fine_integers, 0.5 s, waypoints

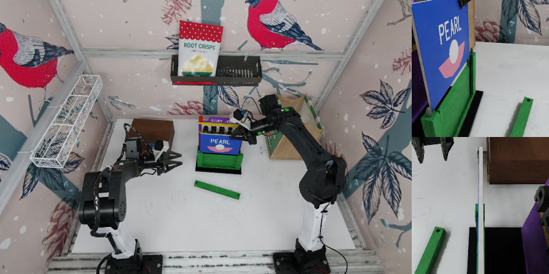R 419 -64 247, 6 84 -55, 100 -8 -2, 4. L 355 154 180, 13 -99 -9, -99 -14 3, 34. Camera -128 72 919, 63 -3 -78, -2 -100 2
41922,-6370,24660,-17009,-15481,-8980,399,35454,15445,17973,13934,-11811,12347,3448

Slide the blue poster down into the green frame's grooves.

41660,-6730,24103,-17039,-15582,-9259,0,35444,15445,18036,13923,-11810,12345,3498
